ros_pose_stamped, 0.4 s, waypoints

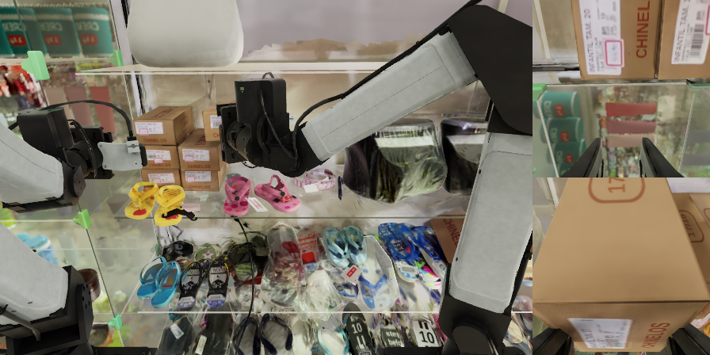R 336 80 192, 92 40 -4, -3 -4 -100, 59. L 349 335 156, 100 0 0, 0 1 -100, 25. Camera -250 -3 336, 91 1 -41, 0 -100 -1
right_pose: {position: {x: 0.3356, y: 0.0798, z: 0.1916}, orientation: {x: -0.608, y: 0.389, z: -0.385, w: 0.575}}
right_gripper: {position: 0.0589}
left_pose: {position: {x: 0.3489, y: 0.3348, z: 0.1564}, orientation: {x: -0.500, y: 0.502, z: -0.497, w: 0.501}}
left_gripper: {position: 0.0247}

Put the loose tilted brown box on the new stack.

right_pose: {position: {x: 0.3539, y: 0.1265, z: 0.1823}, orientation: {x: -0.606, y: 0.361, z: -0.382, w: 0.596}}
right_gripper: {position: 0.0536}
left_pose: {position: {x: 0.3489, y: 0.3348, z: 0.1565}, orientation: {x: -0.500, y: 0.502, z: -0.497, w: 0.501}}
left_gripper: {position: 0.0238}
